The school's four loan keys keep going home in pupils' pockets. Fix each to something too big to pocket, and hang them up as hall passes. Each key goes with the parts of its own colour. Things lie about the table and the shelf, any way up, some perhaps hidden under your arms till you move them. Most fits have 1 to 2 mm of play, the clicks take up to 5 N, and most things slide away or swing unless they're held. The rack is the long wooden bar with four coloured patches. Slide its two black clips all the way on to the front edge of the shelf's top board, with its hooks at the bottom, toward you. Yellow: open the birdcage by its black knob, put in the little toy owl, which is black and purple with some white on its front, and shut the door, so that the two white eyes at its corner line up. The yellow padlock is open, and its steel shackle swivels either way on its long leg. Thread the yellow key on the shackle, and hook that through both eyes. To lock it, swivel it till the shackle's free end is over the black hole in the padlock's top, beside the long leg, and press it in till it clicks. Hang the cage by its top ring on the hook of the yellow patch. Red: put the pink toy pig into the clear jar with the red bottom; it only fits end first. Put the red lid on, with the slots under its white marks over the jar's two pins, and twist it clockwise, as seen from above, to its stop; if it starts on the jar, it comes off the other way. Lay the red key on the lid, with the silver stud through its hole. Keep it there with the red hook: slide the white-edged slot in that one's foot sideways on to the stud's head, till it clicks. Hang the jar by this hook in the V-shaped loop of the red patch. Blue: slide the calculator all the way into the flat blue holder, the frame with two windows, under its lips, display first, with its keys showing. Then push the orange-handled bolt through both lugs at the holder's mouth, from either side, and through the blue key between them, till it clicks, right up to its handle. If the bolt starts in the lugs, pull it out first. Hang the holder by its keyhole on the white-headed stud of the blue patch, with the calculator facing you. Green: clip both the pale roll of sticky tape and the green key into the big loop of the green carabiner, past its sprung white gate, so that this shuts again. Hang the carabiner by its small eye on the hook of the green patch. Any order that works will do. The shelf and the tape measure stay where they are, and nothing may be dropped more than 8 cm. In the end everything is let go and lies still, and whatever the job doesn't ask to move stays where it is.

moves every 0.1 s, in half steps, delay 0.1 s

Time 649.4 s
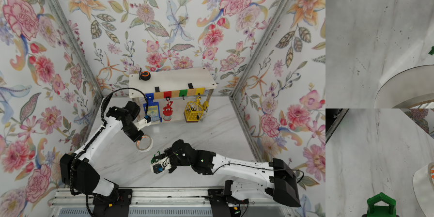C551 R487672308416552516480443580021 L469676339526596503565484426005

L585484501511538483496
R501504498 L568506499507528486496
R501504498 L543508500506516487496
L529502503506510487496
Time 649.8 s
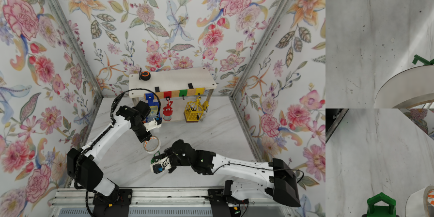C551 R487672308416552516480443580021 L479676338529596500551485415005

L521496504504506486496
L518492505504506486496
L518492502503506488496
L516492501503506488496
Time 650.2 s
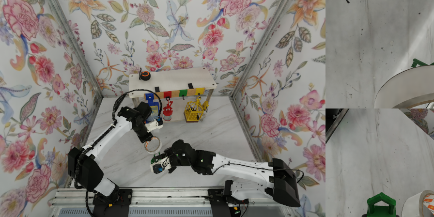C551 R487673308416552516480443580021 L481677338530595501550485414005

L513492502504504491496
L509492501503502492496
L504492501
L503492499
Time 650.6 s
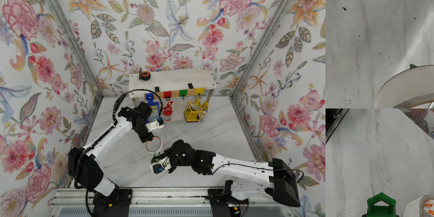C551 R487673308416552516480443580021 L483677338534594500547484413005

L501494498
L498494499
L498494499
hold
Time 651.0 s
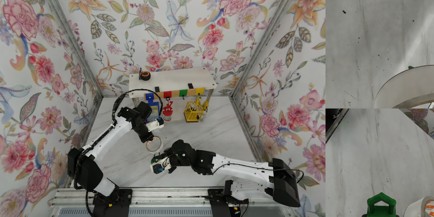C551 R487673308416552516480443580021 L483676338535594501547484413005

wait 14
L501504506502500501496
L504508508504498501496
L507512512507498500496
L509516516507498500496
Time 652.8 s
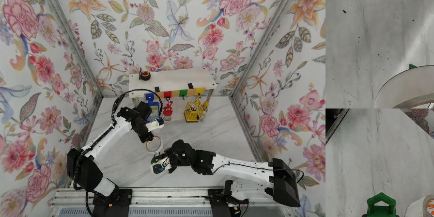C551 R487673308416552515480444580021 L483676338535594502547484413005

L510518514507498500496
L509518511506498499496
L510522507
L509524504
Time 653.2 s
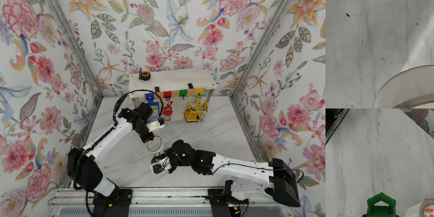C551 R487673308416552515480444580021 L484678340535594504547486413005

L508518503
L507518504
L508518506
L508520503
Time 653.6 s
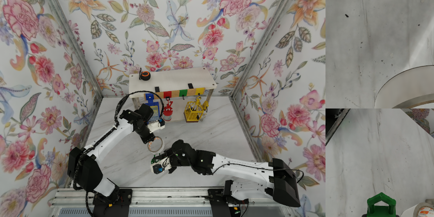C551 R487673308416553515479444580021 L485680340535594504548486413005

L509522504
L509524504
L509522504
L508524503501500503496
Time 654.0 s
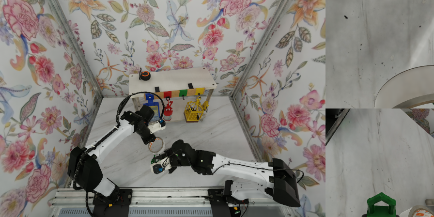C551 R487673308416553515479444580021 L485682340535593505547486413005

L508526503
L506528502
L506532502
L507534500
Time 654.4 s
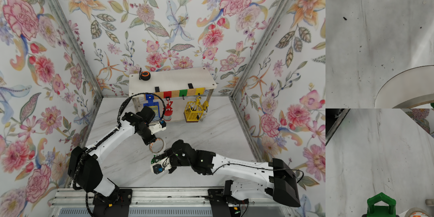C551 R487673308416553515479444580021 L486684340535594505547487413005

L507532500
L507532500
L506532502498500503496
L506530502
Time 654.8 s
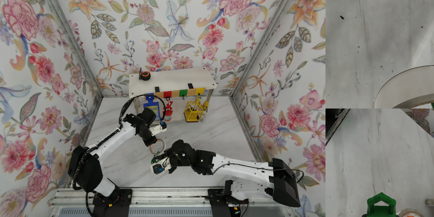C551 R487673308416553515479444580021 L487686339535594505547487413005

L506528502
L503526502
L503524502
L502522501
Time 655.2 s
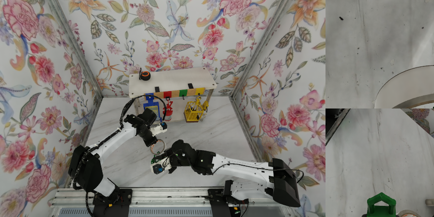C551 R487673308416553515479444580021 L487687339535594505547487413005

L502522501
L502522501
L502518501
L502510501
